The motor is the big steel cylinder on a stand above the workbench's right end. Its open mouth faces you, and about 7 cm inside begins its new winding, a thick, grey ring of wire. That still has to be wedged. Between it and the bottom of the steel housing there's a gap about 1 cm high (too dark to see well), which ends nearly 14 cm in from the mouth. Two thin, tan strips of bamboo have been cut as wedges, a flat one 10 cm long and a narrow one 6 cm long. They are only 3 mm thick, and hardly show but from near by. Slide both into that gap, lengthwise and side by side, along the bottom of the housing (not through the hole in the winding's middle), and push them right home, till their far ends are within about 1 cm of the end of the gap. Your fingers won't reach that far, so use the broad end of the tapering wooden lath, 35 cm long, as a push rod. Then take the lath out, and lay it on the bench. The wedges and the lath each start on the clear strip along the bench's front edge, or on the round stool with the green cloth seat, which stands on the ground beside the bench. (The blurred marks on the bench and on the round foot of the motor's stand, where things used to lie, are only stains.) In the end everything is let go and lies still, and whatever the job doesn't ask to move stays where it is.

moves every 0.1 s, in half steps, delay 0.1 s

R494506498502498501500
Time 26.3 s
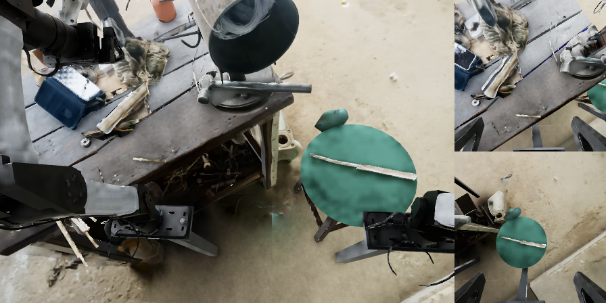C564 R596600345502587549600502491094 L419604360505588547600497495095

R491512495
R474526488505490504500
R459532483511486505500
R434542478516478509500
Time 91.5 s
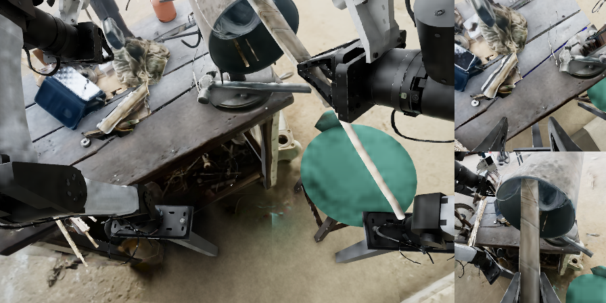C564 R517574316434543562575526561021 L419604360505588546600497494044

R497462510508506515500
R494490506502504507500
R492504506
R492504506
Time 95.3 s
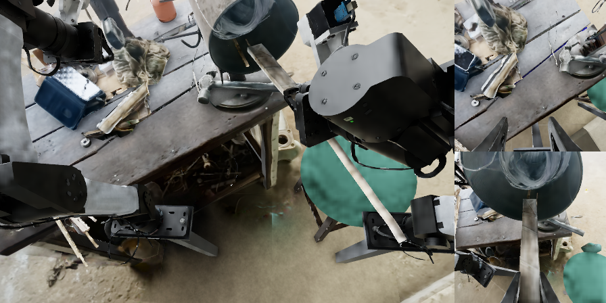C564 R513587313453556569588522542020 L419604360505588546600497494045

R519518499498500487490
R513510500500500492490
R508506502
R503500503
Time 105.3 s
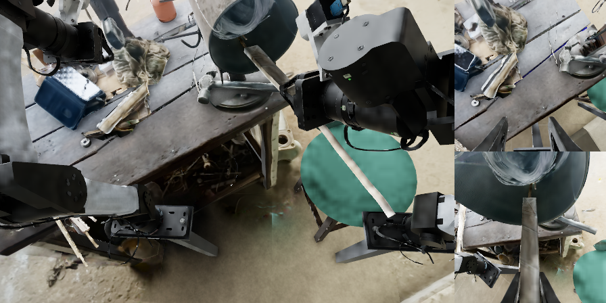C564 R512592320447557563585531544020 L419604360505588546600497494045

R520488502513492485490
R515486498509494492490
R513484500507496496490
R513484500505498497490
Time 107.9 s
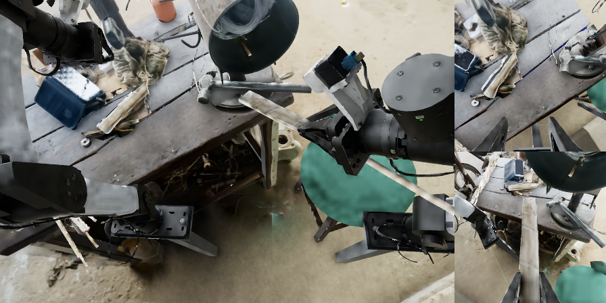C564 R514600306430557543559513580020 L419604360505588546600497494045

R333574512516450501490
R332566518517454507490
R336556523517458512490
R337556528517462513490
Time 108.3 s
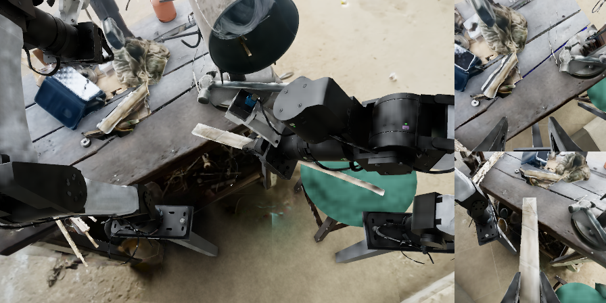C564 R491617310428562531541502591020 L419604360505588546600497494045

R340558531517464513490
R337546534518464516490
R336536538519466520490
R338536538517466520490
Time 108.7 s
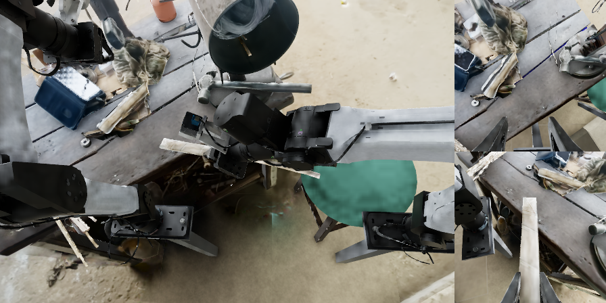C564 R468632315426563524527495596020 L419604360505588546600497494045

R344546538515466519490
R348554539516464515490
R352564539514462515490
R357568538515460513490
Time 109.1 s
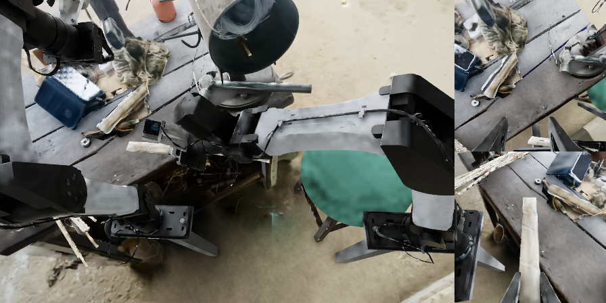C564 R444643323421558519514488598020 L419604360505588546600497494045

R364576536513456512490
R371584534513452512490
R391584528511446512490
R417588519508444509490
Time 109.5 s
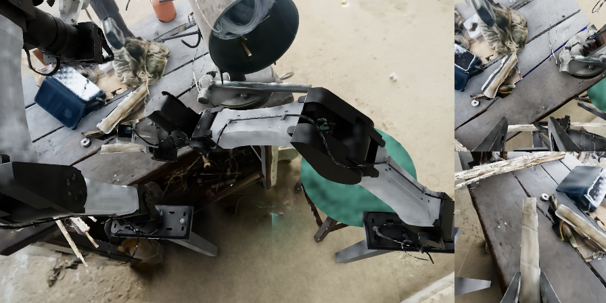C564 R421654332415552509498479598020 L419604360505588546600497494045

R451582504505444504490
R475576492501446502490
R494574479498456499490
R504574474495468496490
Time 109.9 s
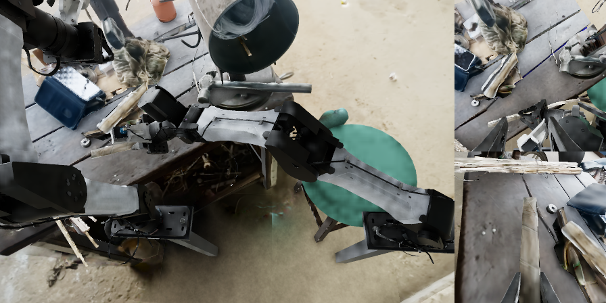C564 R411663338412548495479471594020 L419604360505588546600497494045

R507572471491478495490
R506564473491484495490
R504550478490486497490
R504536480492488500490
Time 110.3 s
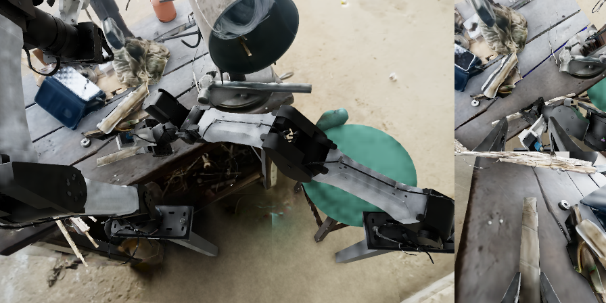C564 R411669337414549489472471592020 L419604360505588546600497494045

R503530482492490500490
R505530483492490500490
R505530483492490500490
R505530483492490500490
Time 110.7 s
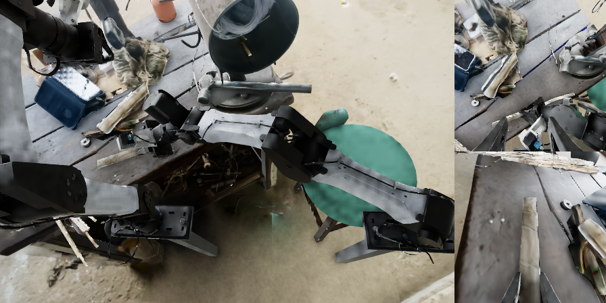C564 R411669337414549488471471591020 L419604360505588546600497494045

R504530487492492500490
R505528491494496498490
R504522495
R504510501
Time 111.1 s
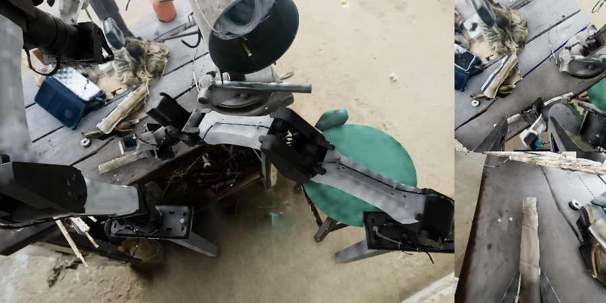C564 R411672335414548483468474591020 L419604360505588546600497494045

hold
hold
hold
hold
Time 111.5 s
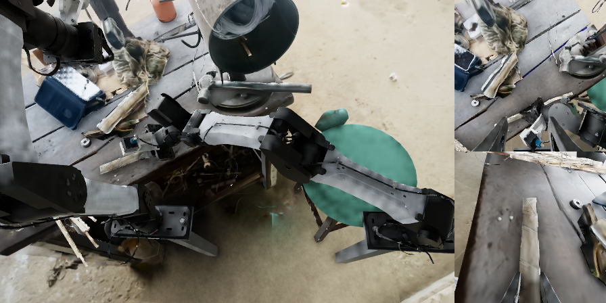C564 R411673335414548483468474591020 L419604360505588546600497494045

hold
hold
R502500501499500498523
R502500501499500498523
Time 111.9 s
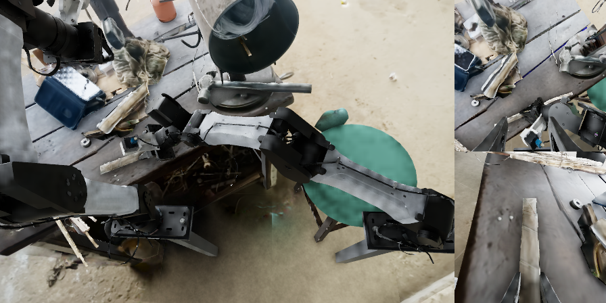C564 R411673335414548483467474591023 L419604360505588546600497494045

R502500501499500498516
hold
R499498498
R499498498
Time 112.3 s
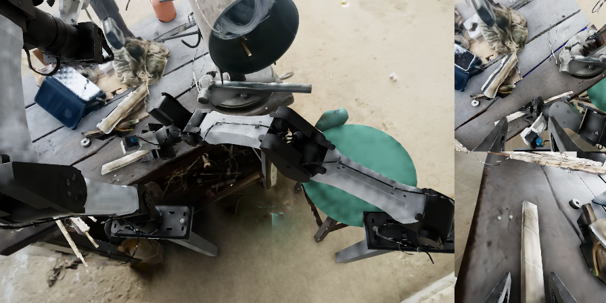C564 R412673335414548483467474591041 L419604360505588546600497494045

R499492498
R496486499
R496468499
R496448501
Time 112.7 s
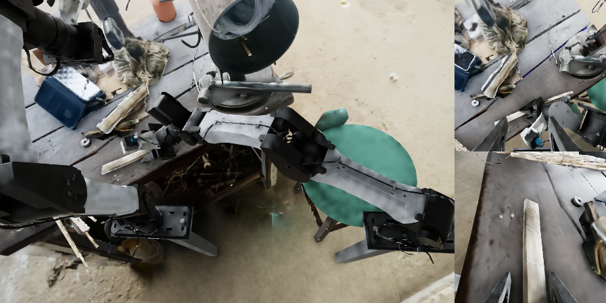C564 R412673335415550482467476591041 L419604360505588546600497494045

R494432500
R491414501505502506500
R491414501504502507500
R493418502504502507500
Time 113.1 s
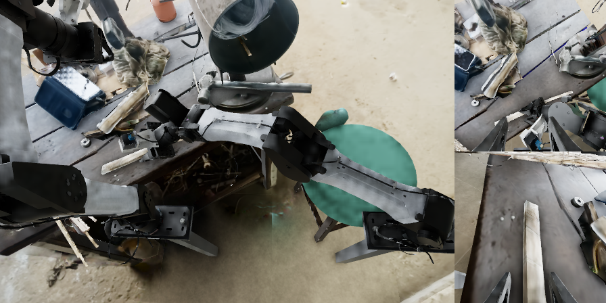C564 R413671335416552481466478591041 L419604360505588546600497494045

R491422501505502510500
R489420503507500512500
R486418504509500513500
R486418504509500513500
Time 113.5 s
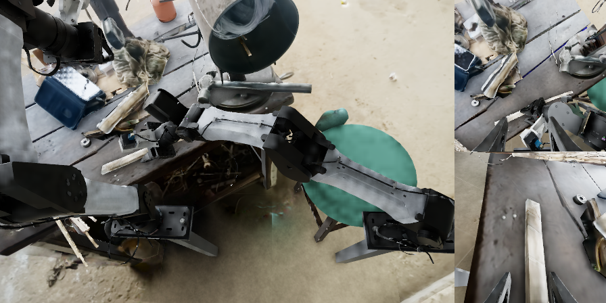C564 R413671335417553481466480592041 L419604360505588546600497494045

R486420504509500513500
R489428503507500512500
R491436501507500511500
R491444501507500511500
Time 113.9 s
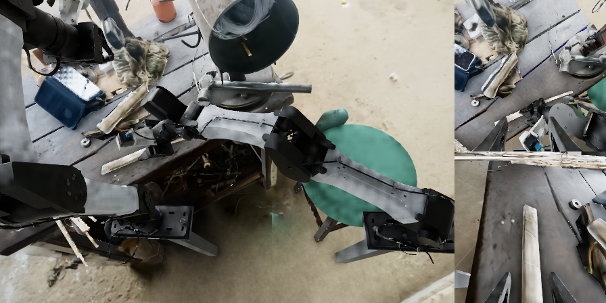C564 R412667335416552481466479592041 L419604360505588546600497494045

R493462502506500508500
R497490503
R499514502
R500522500
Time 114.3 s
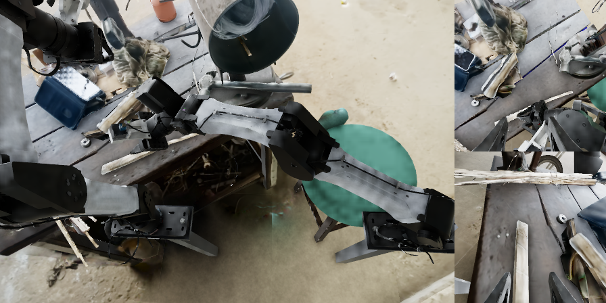C564 R411658335414548483468474591041 L419604360505588546600497494045

R502522501
R502522501
R502522499
R502518499
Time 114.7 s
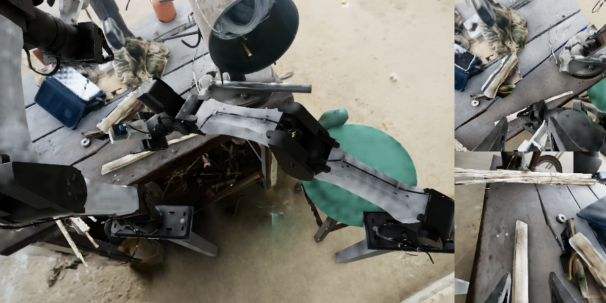C564 R411659336414548483468474591041 L419604360505588546600497494045

R502516501
R502512501
R500508500
R501508498
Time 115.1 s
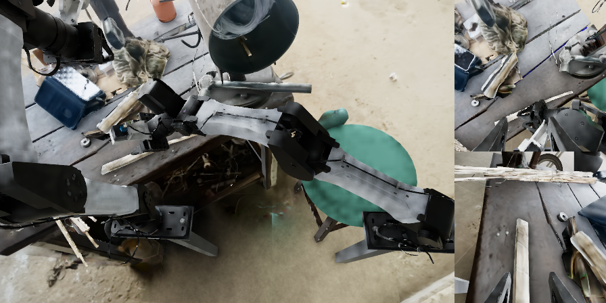C564 R412660336414548483468474591042 L419604360505588546600497494045

R501508498
R500508500
R500508500
R500508500
R500508500
R500508500
R500508500
R500506500
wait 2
R498492499
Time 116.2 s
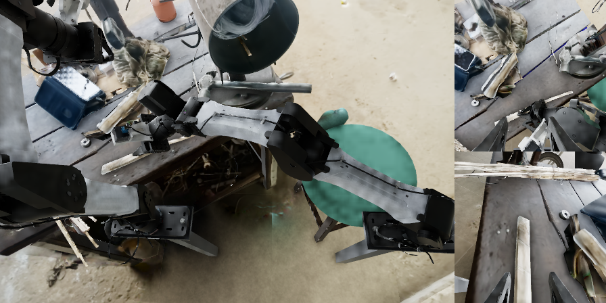C564 R412661336414549483468475591042 L419604360505588546600497494045

R500494500
hold
hold
hold
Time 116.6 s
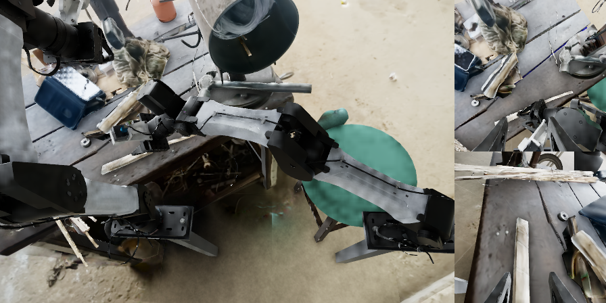C564 R411661336414548483468474591042 L419604360505588546600497494045

hold
hold
hold
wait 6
R500496500
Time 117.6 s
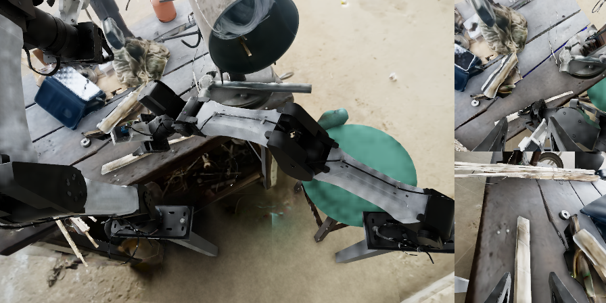C564 R412661336414549483468475591042 L419604360505588546600497494045

done
